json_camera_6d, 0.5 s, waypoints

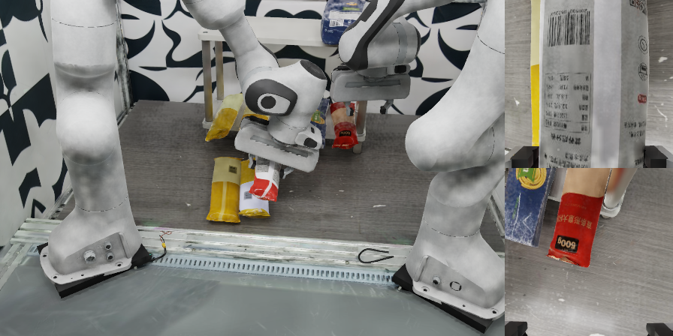R 299 -150 1371, 0 84 54, 99 -6 10, 77. L 38 2 1287, -33 76 56, 94 30 15, 64. Camera 826, 0 -84 -54
{"right": {"position": [0.299, -0.150, 1.371], "rotation": [-0.120, -0.532, 0.838, 0.993, -0.062, 0.102], "gripper": 0.077}, "left": {"position": [0.038, 0.002, 1.287], "rotation": [0.054, -0.578, 0.814, 0.941, 0.302, 0.152], "gripper": 0.064}}

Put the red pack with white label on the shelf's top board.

{"right": {"position": [0.299, -0.150, 1.371], "rotation": [-0.120, -0.532, 0.838, 0.993, -0.062, 0.103], "gripper": 0.078}, "left": {"position": [0.006, -0.160, 1.214], "rotation": [0.095, -0.578, 0.810, 0.939, 0.322, 0.119], "gripper": 0.024}}
